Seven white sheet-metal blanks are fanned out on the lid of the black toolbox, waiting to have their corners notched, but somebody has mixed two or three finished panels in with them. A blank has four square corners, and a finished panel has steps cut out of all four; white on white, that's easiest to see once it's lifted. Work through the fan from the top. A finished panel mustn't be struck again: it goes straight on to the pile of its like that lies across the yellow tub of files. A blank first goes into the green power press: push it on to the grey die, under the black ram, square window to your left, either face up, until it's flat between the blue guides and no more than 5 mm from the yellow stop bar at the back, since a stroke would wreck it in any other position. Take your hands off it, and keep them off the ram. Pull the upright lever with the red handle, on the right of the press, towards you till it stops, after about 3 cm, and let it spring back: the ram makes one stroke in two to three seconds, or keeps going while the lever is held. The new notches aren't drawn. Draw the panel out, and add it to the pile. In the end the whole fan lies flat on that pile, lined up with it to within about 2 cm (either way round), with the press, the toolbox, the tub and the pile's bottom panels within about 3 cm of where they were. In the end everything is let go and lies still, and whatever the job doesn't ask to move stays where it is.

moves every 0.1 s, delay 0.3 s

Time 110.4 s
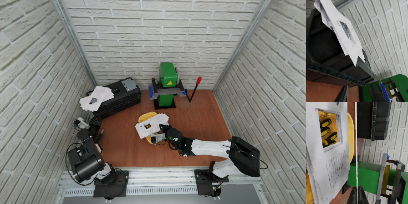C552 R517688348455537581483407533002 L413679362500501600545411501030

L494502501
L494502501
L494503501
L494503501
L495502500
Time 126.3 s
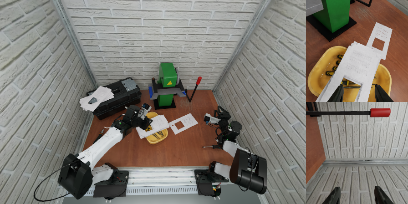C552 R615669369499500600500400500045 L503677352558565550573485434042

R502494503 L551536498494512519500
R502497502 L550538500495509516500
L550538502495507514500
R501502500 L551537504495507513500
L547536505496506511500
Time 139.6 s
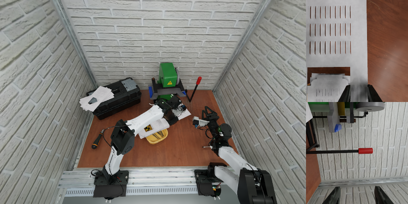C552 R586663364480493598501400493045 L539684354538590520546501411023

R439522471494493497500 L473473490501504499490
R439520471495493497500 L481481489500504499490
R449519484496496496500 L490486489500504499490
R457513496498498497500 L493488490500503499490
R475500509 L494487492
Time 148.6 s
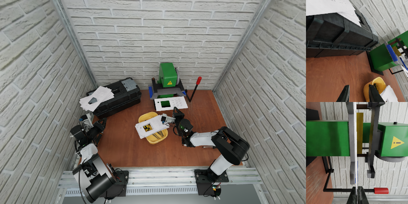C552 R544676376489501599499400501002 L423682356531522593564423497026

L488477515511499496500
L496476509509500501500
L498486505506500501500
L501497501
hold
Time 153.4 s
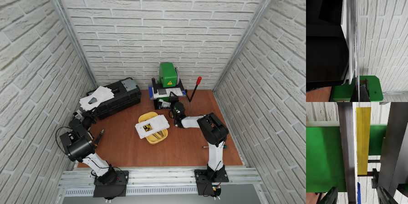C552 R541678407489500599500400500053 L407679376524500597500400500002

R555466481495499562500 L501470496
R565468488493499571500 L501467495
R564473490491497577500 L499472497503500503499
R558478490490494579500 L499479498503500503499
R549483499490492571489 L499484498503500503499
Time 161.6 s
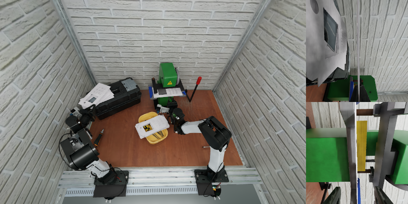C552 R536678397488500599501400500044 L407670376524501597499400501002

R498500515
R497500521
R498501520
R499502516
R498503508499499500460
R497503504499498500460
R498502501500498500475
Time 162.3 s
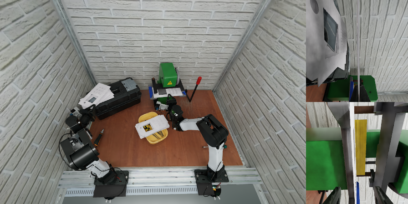C552 R536677403490499599501400499044 L407670376524501597499400501002

R498500501
R498498499
R498495497
R500492484
R502488471
R506488447
R507488428
R502492419498498501499
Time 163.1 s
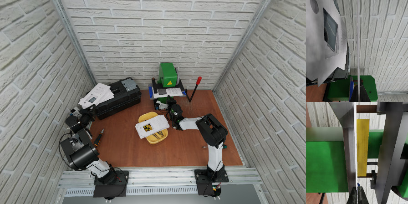C552 R536678403489500599500400500002 L407670376524501597499400501002

R497494419497496501499
R482502427492491499499
R470510433487486498499
R461516439482483497499
R458520440480482497499
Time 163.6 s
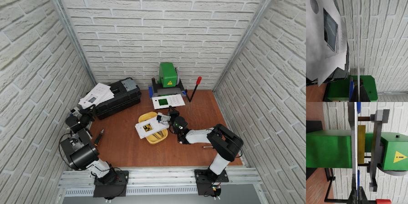C552 R535677376483504598498400504002 L407670376524501597499400501002

R461522444480483495499
R462520449481484495499
R473508466487489498499
R484498479492493501499
R494492490496497504499
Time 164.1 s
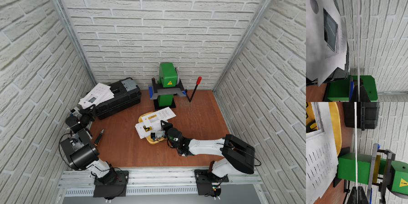C552 R518686351462529588485404525002 L407670376524501597499400501002

R497487495499499505499
R496482496500499507499
R495480497501500508499
R495480497502499507499
R495479498502499507499
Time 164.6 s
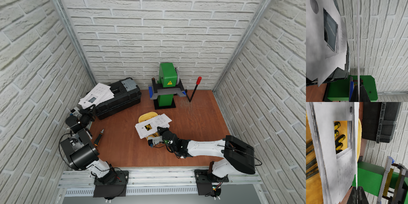C552 R514692345458541581477409534002 L407670376524501597499400501002

R496481499502499507499
R497486500502500505499
R498493500501500503499
R498498500
hold
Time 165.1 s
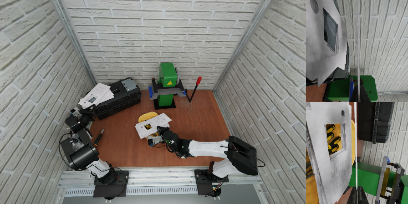C552 R513688344456538581481408533002 L407670376524501597499400501002

hold
hold
hold
hold
hold
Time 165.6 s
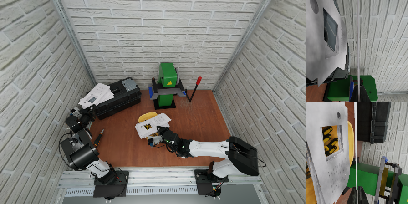C552 R513687344455537581482407533002 L407670376524501597499400501002

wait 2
R503510501499501498499
R506518502499501496499
R506525503499501496499
R508531504499501495499
R509532504499502495499
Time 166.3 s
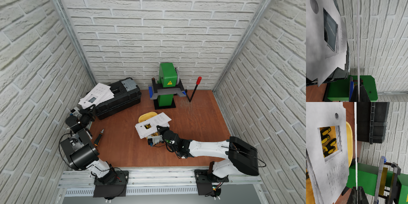C552 R512686344455536582483407532002 L407670376524501597499400501002

R509529503499501495499
R506516503500501498499
R504506502501501500499
R505505501500501499533
R506507500499500498533
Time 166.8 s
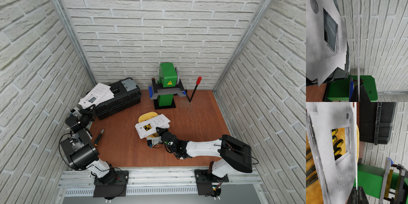C552 R512693344455537581482407533002 L407670376524501597499400501002

R509516499495500494522
R510523498491500491500
R512533494484499487500 L501500499
R513539492478499484500
R515537491472499482500 L515496492500504500499
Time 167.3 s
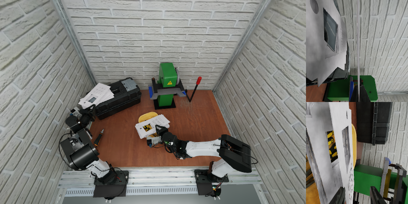C552 R511692345455536582484407532033 L407670376524501597499400501002

R517535490468500480500 L529492485500507500499
R517530490469500480500 L553486472500513500499
R517528489470500481500 L571485463499518499499
R518531489471499481500 L582486459497522498499
R519533489473499481500 L584488458495523497499
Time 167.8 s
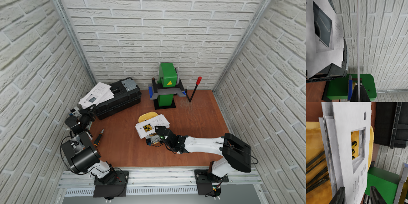C552 R510696345459557571474418551033 L410666373526499597501400499002

R519530490477500483500 L581492458493522496499
R518527491480500484500 L579497459490521495499
R518519488485500488500 L577500460489520495499
R518510486489500490500 L575502462487519495499
R533497481497501495500 L572510469487516495499
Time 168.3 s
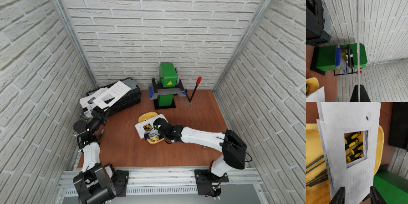C552 R509695346465574557467433567033 L443651356551494586505401490002

R545483479505502499500 L567514478487512496499
R567471483518503506512 L563524493489507498499
R577467490529504511512 L559533506490501499499
R576465498540505514507 L558541515493497500499
R568458506548506517500 L558545520495495501499
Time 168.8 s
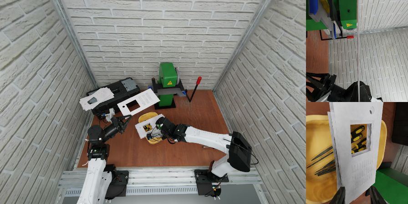C552 R516690343465575557469434568036 L478645338578494563499400492002

R547455514550505517500 L557538521500494501499
R532452519549505517500 L557526518505494498499
R513462522536503511500 L546513514508495496499
R502472521524501506500 L537501511510495494499
R498481513514499503500 L519488510510495493499
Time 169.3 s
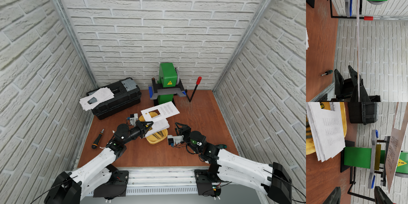C552 R542675341456526586493404526044 L508664338584508553504400508002

R499491505508498501500 L508481510510495493499
R500498500504499499500 L502479507508496494499
R500507500500499497500 L502484505506497496499
R501513500498499495500 L502490503504498498499
R501515501497500494500 L502493502504499498499
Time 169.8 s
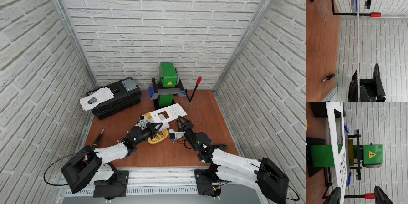C552 R543665348458498591504400499044 L519670340583506555503400505002

R501515500497500495500 L502495501503499499499
R501515500497500495500 L502498501
R501514500497500496500
R501511500498500497500
R500506500
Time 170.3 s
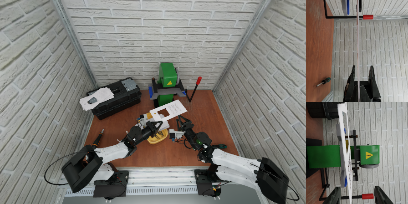C552 R543664348457496590504400498044 L520667341582501557500400501002

R500502500
hold
hold
hold
R499499504
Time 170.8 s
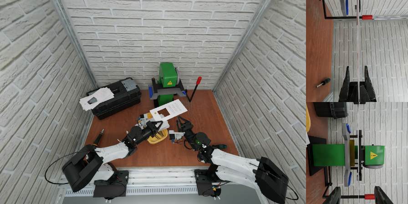C552 R544667348457500590500400500044 L520667341582500557500400500002

R497499507
R494497516
R490490523502499502500
R489482523504499504500
R488476518506498506500
R492475510506498506460 L502501497
R494476506506498506460 L503501495500505500499
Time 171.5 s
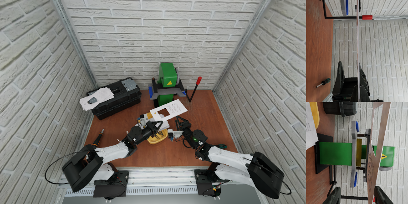C552 R543673352458506591495400505044 L520667342581500558500400500002

R495477504506499505475 L503501495500504500499
R496480503505499505500
R497482503504500504500 L498501502
R497483503504500504500 L498501502
R497485503504500503500 L498501502
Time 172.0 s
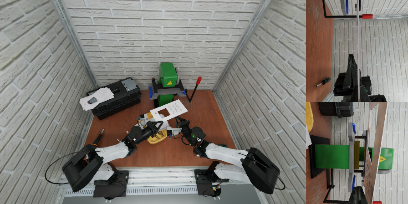C552 R541671355457504590497400503000 L520667341583500557500400500002

R498491501502500502500 L498501502
R499493501 L498502502
R500494500 L498503502
R500496500 L499504502
R500497500 L499505501
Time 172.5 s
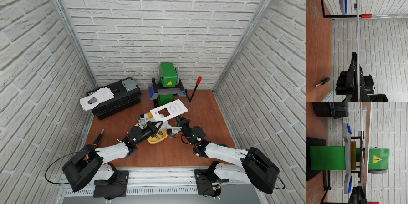C552 R540668356456501590499400501000 L520666341582499557499400499002

R500496500 L499504501
R500497500 L499504501
R500497500 L499505501
R500498499 L499505500
R500498499 L500505500
R500498500 L500505500
R501498500 L500505500
R501498500 L500504500
R500498500 L500504500
R500498500 L500504500
R500498500 L500504500
R501498500 L500504500
L500504499
L500504499
L500504499
L500504500
L500504500
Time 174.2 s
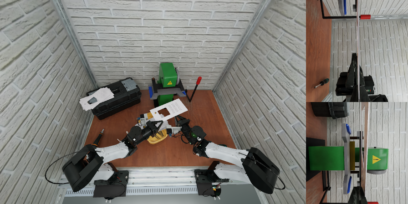C552 R540667356456501590500400501000 L520666341582499557499400499002

L500504500
L500504500
L500504500
L500503500
L500503499
R501499498 L500503499
R501500497 L500503500
R504503491 L500503500
R507505486 L500503500
R511506480 L500503500
R511507476 L500502500
R509507480
R507509486
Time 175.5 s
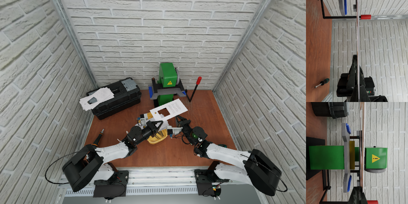C552 R542667354456500590500400500000 L520666341582499557499400499002

R504526493495501495500 L500483501505500495499
R501539497491501492500 L501470501508500492499
R500538498491501491540 L501469501509500492499
R500535498491501491540 L501470501508500492499
R500531499491501491540 L500472501508500492499
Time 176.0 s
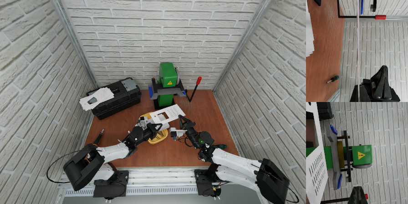C552 R544659349456489589508401492000 L520675341582510557507401508002

R500528499491500491524 L500476501507500494499
R499527499491500491516 L501481501505500495499
R498526500492500492505 L501488500503500497499
R498527501492500492500 L501496500
R497528501492500492500
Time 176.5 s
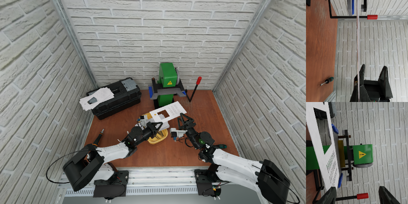C552 R545659348457490589508401492059 L520669341582503557502400502002

R497528501492500492500 L500504500
R498527501492500492500 L500504500
R498527501492500492500 L500504500
R498524500493500493500 L500504500
R498519500495500495500 L500504500
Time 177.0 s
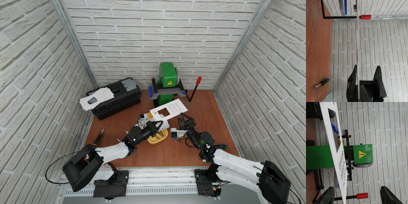C552 R545659348456491590507400493061 L520666341582499557499400499002

R499514500496500496500 L500504500
R500510500498500498500 L500504500
R501506500 L500504500
R501503499 L500504500
R501502499 L500504500
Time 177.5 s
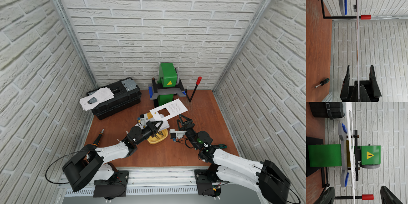C552 R544664348456498590501400499061 L520666341582499557499400499002

L500503500
L500503500
L500503500
R500498500
R500498500
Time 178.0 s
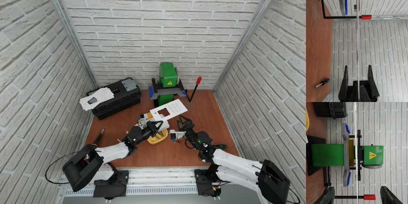C552 R544666348456500590500400500061 L520666341582499557499400500002

hold
hold
hold
hold
hold
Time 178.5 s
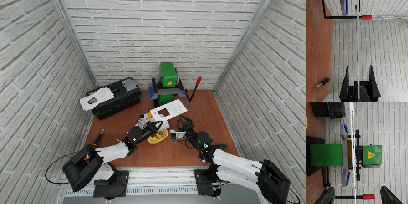C552 R545665348456499590501400499061 L520667341582500557500400500002

R498502503499500499500
R497504506
R495503512
R493498516
R492492519
R490485521504500503500
R491482518505499504500
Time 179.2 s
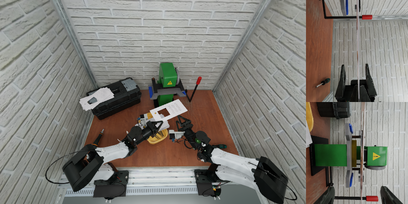C552 R543670349456503590498400502061 L520667341582500557500400500002

R492483514504499503500
R495481508504499503500
R496479504505499503500
R497481503504499503500
R498484503504499503500
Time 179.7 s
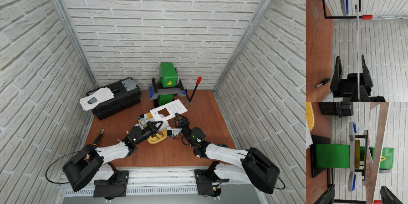C552 R541671355457504590497400503061 L520667341582500557500400500002

R498485503503499502500
R498485503503499502500
R498486502503499502500
R498488502503499502500
R499491501
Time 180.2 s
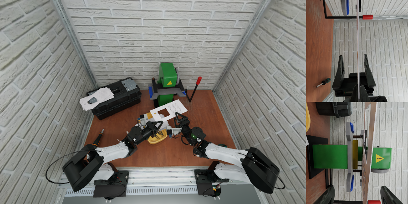C552 R541670355457502590498400502061 L520667341582500557500400500002

R500494501
R501496501
R501497500
hold
hold
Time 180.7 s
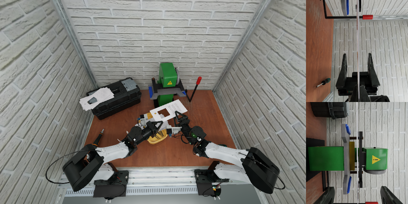C552 R540667356456500590500400500061 L520667341582500557500400500002

hold
hold
hold
R500501500499500500460
R500501500499500500460
